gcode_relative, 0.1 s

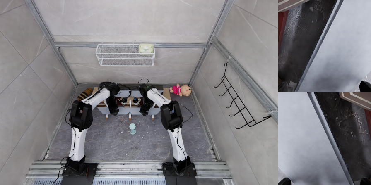R 401 -119 55, 1 -1 -100, 91 -42 1, 89. L 406 148 56, 1 1 -100, -92 -40 -2, 89. Camera -125 -53 888, 65 -1 -76, 0 -100 0

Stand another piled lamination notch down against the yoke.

T1 G91 G1 X0.0 Y0.0 Z0.0 A0.0 B0.0 C0.0 S89.8
T2 G91 G1 X-0.1 Y0.0 Z0.4 A0.0 B0.0 C0.0 S89.8
